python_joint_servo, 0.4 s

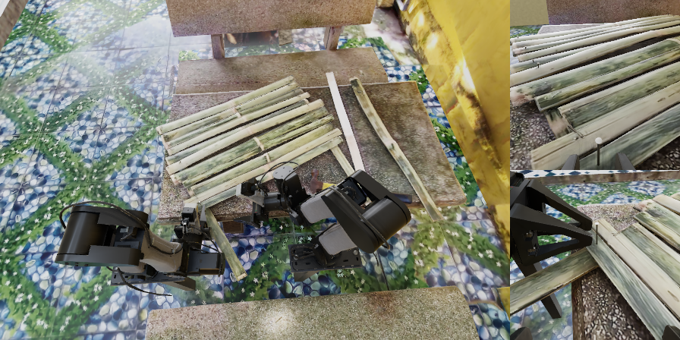R joints 31 83 8 40 -45 -26, 162 -13 55, 12 91 -39, 99 -13 -1, 92. L joints -95 90 9 0 -78 -81, 159 111 48, 97 -12 -19, -12 -99 -1, 26. Camera -135 -45 856, 46 -3 -89, -7 -100 0
right.servo_j([0.545, 1.444, 0.144, 0.699, -0.794, -0.460])
right.gripper.move(0.092)
left.servo_j([-1.657, 1.572, 0.164, -0.004, -1.366, -1.414])
left.gripper.move(0.026)

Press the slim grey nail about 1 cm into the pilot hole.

left.servo_j([-1.732, 1.363, 0.123, -0.147, -1.355, -1.464])
left.gripper.move(0.028)
